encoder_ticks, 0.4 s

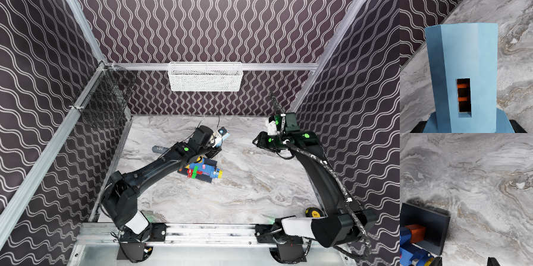R joints 10 78 82 -60 -12 23, 329 -213 264, 50 30 -81, -7 -92 -38, 35. L joints -43 92 75 -18 -3 16, 352 -20 232, 63 -50 -59, -74 -61 -27, 62. Camera -104 45 890, 62 1 -79, 1 -100 0
2160,2937,2981,1364,1916,2312,35,1553,3099,2900,1840,2012,2230,62

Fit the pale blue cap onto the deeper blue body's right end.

2121,3046,3089,1252,1681,2358,44,1547,3067,2803,2026,1971,2420,21
